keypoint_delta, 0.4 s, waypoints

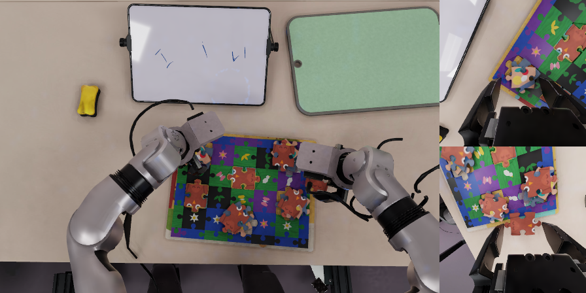R 191 812 140, -29 96 6, 27 2 96, 67. L -58 830 196, 26 95 14, 49 0 -87, 69. Camera 859, -1 97 24, 100 1 0

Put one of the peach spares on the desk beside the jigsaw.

R500500500502500506499500494 L500506499497501503501501494
